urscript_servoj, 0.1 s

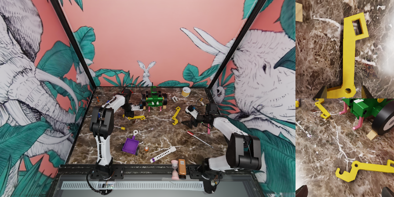R joints -7 83 47 -25 -50 -55, 326 -214 123, 40 73 -56, 87 -49 0, 91. L joints -12 117 89 -54 13 69, 396 181 50, 7 -24 -97, -99 -14 -4, 43. Camera -118 71 880, 63 -2 -77, 0 -100 2
servoj([-0.1206, 1.4530, 0.8246, -0.4333, -0.8741, -0.9519]) # right
rq_move(0) # right
servoj([-0.2096, 2.0365, 1.5465, -0.9502, 0.2185, 1.2122]) # left
rq_move(134) # left

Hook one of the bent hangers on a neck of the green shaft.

servoj([-0.2144, 2.0402, 1.5507, -0.9748, 0.2261, 1.2128]) # left
rq_move(135) # left
